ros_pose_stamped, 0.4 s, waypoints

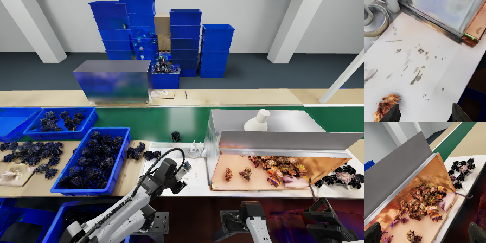R -55 -340 369, 71 -68 -17, -67 -59 -45, 93. L 167 58 90, 37 -55 -75, -83 -56 0, 58. Camera -129 73 805, 71 -2 -71, -2 -100 1
right_pose: {position: {x: -0.0545, y: -0.3402, z: 0.3694}, orientation: {x: 0.625, y: -0.444, z: 0.635, w: 0.094}}
right_gripper: {position: 0.0932}
left_pose: {position: {x: 0.1670, y: 0.0580, z: 0.0898}, orientation: {x: 0.824, y: -0.441, z: 0.315, w: 0.167}}
left_gripper: {position: 0.0577}

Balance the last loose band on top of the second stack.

right_pose: {position: {x: -0.0546, y: -0.3401, z: 0.3694}, orientation: {x: 0.625, y: -0.444, z: 0.635, w: 0.094}}
left_pose: {position: {x: 0.2121, y: 0.1417, z: 0.0704}, orientation: {x: 0.740, y: -0.580, z: 0.263, w: 0.216}}
left_gripper: {position: 0.0583}
